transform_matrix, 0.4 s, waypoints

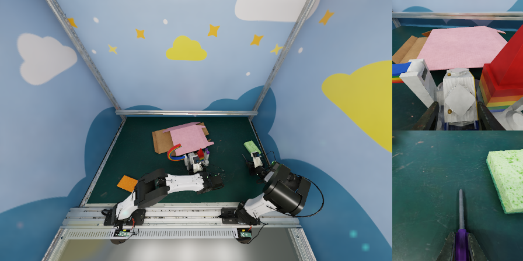R 300 -432 18, 78 22 -58, 27 -96 -1, 14. L 273 -53 86, 91 29 -30, 29 -96 -3, 47. Camera -52 -56 800, 63 -2 -78, -1 -100 2
right matrix: 0.560 0.271 0.783 0.300 0.150 -0.963 0.225 -0.432 0.815 -0.008 -0.580 0.018; gripper: 0.014
left matrix: 0.294 0.290 0.911 0.273 0.056 -0.956 0.287 -0.053 0.954 -0.033 -0.297 0.086; gripper: 0.047

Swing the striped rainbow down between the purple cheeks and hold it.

right matrix: 0.561 0.272 0.782 0.300 0.150 -0.962 0.226 -0.432 0.814 -0.009 -0.580 0.018; gripper: 0.005
left matrix: 0.290 0.189 0.938 0.242 0.156 -0.977 0.148 -0.060 0.944 0.104 -0.313 0.113; gripper: 0.037
